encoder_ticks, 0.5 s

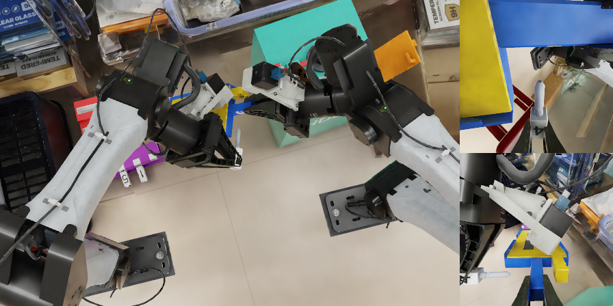R joints 23 53 32 -22 -42 -27, 193 -48 344, 24 82 -52, 94 -33 -8, 14. L joints -35 85 57 -63 54 -14, 116 3 334, -47 -65 -59, -12 -62 78, 13. Camera -8 36 1157, 16 -4 -99, -23 -97 0
2304,2654,2408,1797,1571,1744,14,1648,3012,2698,1326,2662,1889,13

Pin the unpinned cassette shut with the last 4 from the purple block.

2304,2654,2408,1797,1571,1744,0,1661,3048,2745,1312,2657,1913,0
